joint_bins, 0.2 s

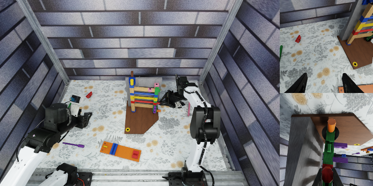R joints 0 110 90 -56 -41 100, 411 -192 135, 17 66 -73, -99 13 -11, 18. L joints -17 46 55 -43 1 1, 258 226 262, 79 -25 -57, -30 -95 0, 60. Camera -122 -53 875, 64 0 -77, 0 -100 0

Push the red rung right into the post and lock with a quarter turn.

128 128 127 129 128 129 0 128 128 128 128 128 128 166
